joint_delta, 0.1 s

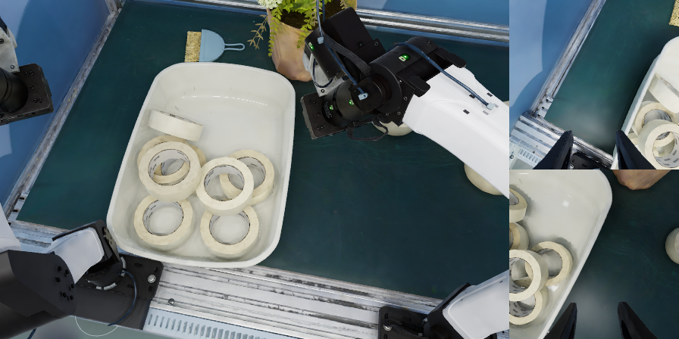R joints 47 92 88 -60 7 15, 280 -39 221, 39 23 -89, 50 -87 0, 37. L joints 33 59 73 -75 2 3, 189 420 262, 43 23 -87, 49 -87 1, 42. Camera -117 -1 746, 47 9 -88, 19 -98 0

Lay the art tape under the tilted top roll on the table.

R546518539479518514501
